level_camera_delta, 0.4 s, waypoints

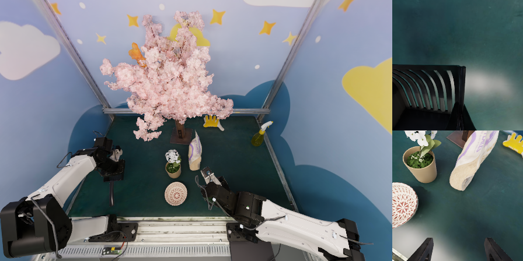R 68 645 212, -29 71 65, 85 -12 51, 65. L -382 708 293, 5 99 16, 99 -8 15, 3. Camera 805, 1 78 63, 100 -1 0

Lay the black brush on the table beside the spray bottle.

R454491470505491498501 L541489497506473496497
